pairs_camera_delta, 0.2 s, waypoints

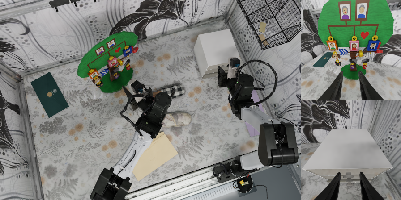R 342 -148 1078, -17 -77 61, 98 -17 6, 44. L -87 -57 932, -64 -68 36, 76 -61 21, 35. Camera 1112, 0 -28 -96

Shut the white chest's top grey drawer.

R: position x=-1 y=+0 z=-2 rotation rx=+0.1 ry=-0.2 rz=-0.3 grip=-1 | L: position x=+0 y=+0 z=+2 rotation rx=-0.2 ry=+0.0 rz=-0.1 grip=+1
